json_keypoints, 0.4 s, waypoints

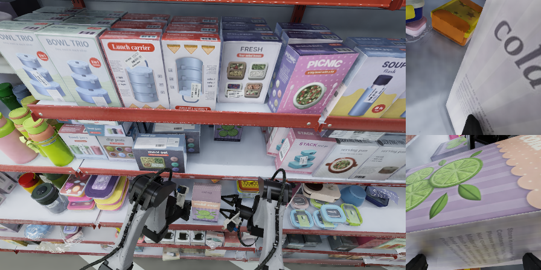R 341 -118 114, 34 94 -10, 27 0 96, 88. L 340 27 121, 67 -58 -47, -49 -81 32, 0. Camera -62 -31 1005, 70 2 -72, 4 -100 2
{"right": {"points": [300.4, -230.3, 125.6, 326.5, -118.0, 62.4, 356.0, -118.1, 166.0]}, "left": {"points": [259.4, 97.1, 177.4, 334.7, 19.3, 124.6, 344.4, 35.6, 118.3]}}

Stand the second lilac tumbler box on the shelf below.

{"right": {"points": [286.8, -240.7, 129.1, 305.4, -126.1, 66.9, 344.9, -129.0, 167.8]}, "left": {"points": [253.8, 99.1, 178.6, 325.2, 18.9, 124.1, 335.4, 35.3, 117.3]}}
